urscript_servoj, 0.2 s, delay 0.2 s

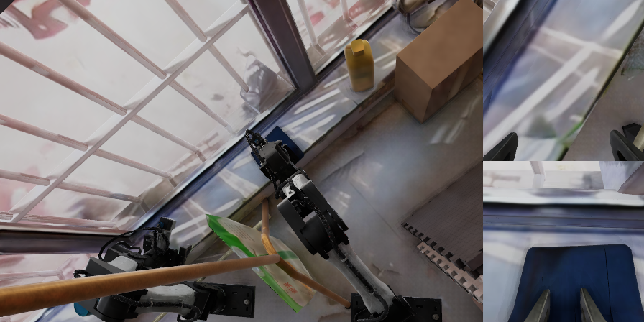R joints 39 145 77 20 -4 -4, 415 120 24, 47 47 -75, 70 -71 -1, 30. L joints 70 106 28 -12 26 85, 140 394 65, 41 -15 -90, -27 -96 4, 90. Camera 154 -202 1429, 16 28 -95, 4 -96 -28
servoj([0.6741, 2.5374, 1.3411, 0.3516, -0.0758, -0.0675]) # right
rq_move(174) # right
servoj([1.2138, 1.8483, 0.4919, -0.2145, 0.4521, 1.4811]) # left
rq_move(11) # left

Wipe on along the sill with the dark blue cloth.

servoj([0.6793, 2.6191, 1.4315, 0.2756, -0.0475, -0.0480]) # right
rq_move(175) # right
servoj([1.0964, 1.8366, 0.5129, -0.1926, 0.4093, 1.4117]) # left
rq_move(13) # left
